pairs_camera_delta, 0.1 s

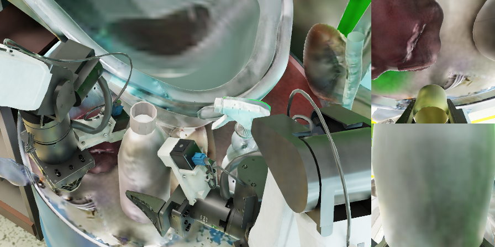R -55 77 796, -86 -34 38, 50 -69 52, 76. L -184 80 833, -3 54 84, 60 68 -42, 38. Camera 784, 10 -58 -81

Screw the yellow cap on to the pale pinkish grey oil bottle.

R: position x=+0 y=+0 z=+0 grip=-40 | L: position x=+7 y=-13 z=-5 rotation rx=+1.8 ry=+1.1 rz=+0.0 grip=-38
